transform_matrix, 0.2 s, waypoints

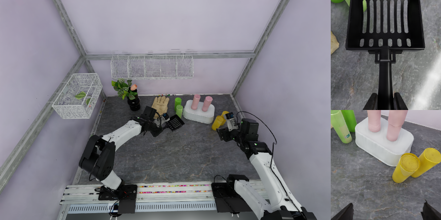R 286 -292 197, 78 16 -61, 27 -96 9, 74. L 331 74 117, 31 -48 -82, -85 -53 -1, 19. Camera -118 53 870, 63 -1 -78, -2 -100 0
right matrix: 0.571 0.266 0.777 0.286 0.235 -0.959 0.156 -0.292 0.787 0.093 -0.610 0.197; gripper: 0.074
left matrix: 0.432 -0.847 0.309 0.331 -0.697 -0.531 -0.481 0.074 0.572 -0.007 -0.820 0.117; gripper: 0.019

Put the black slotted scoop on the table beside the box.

right matrix: 0.511 0.591 0.624 0.249 0.336 -0.806 0.488 -0.261 0.791 -0.040 -0.611 0.221
left matrix: 0.151 -0.985 0.085 0.325 -0.766 -0.170 -0.619 0.016 0.624 0.028 -0.781 0.101; gripper: 0.000
